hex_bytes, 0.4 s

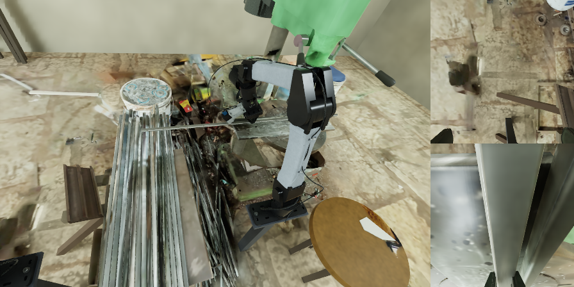R 227 530 611, 36 93 11, -24 -2 97, 13. L -586 336 310, -12 89 43, 96 -1 28, 92. Camera 569, 10 75 65, 99 -14 0

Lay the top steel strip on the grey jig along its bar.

80B800823800800800FFF800800800800800800000
